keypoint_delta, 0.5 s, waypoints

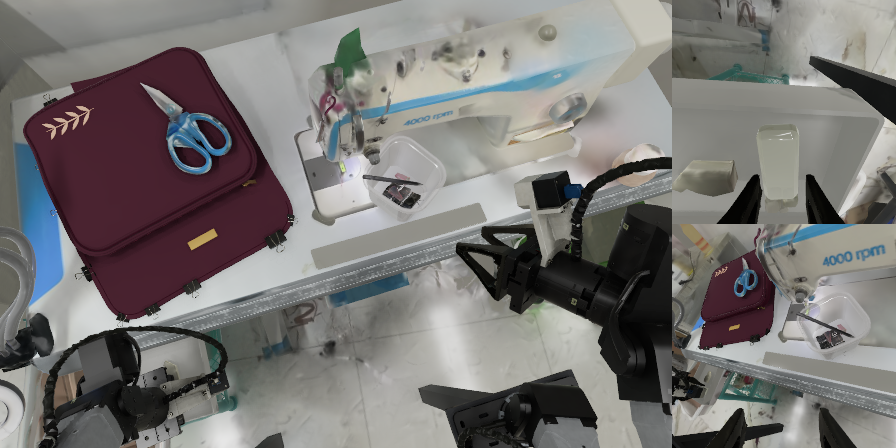R 167 539 149, -67 51 53, 74 44 51, 51. L -282 801 -54, 0 100 -2, 36 -2 -93, 34. Camera 751, -1 95 31, 100 1 0

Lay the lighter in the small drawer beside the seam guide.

R500500500497498498503502502 L520448480502501497500501506
